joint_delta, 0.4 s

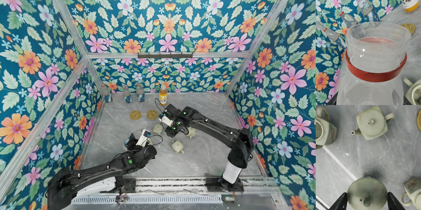R joints 48 104 94 -64 0 1, 263 -6 165, 17 20 -97, 75 -66 0, 52. L joints -62 54 26 -23 -66 -9, 231 200 170, 93 20 -32, -3 -80 -60, 61. Camera -107 71 888, 63 0 -78, -1 -100 -1

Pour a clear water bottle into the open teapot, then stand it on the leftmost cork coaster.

R500500501500500500488 L474661500289431468485
